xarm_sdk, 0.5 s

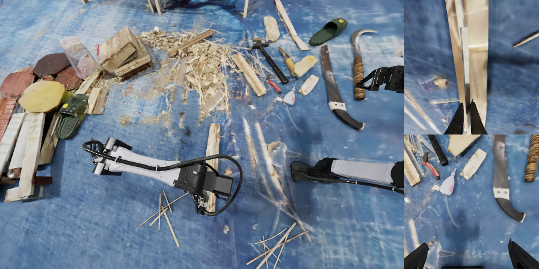R 273 -538 303, 45 1 -89, -2 -100 -2, 92. L -70 -4 99, 1 -16 -99, 7 98 -16, 6. Camera -82 -2 722, 32 7 -94, 8 -100 -4
right.set_servo_cartesian([272.8, -538.4, 302.7, -178.4, -26.8, -2.1])
right.set_gripper_position(850)
left.set_servo_cartesian([-70.0, -3.6, 98.7, -170.9, 1.3, 176.2])
left.set_gripper_position(60)

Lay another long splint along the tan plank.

right.set_servo_cartesian([272.9, -538.4, 302.9, -178.4, -26.9, -2.1])
left.set_servo_cartesian([-66.6, -8.2, 60.6, -174.9, 1.7, 179.2])
left.set_gripper_position(0)
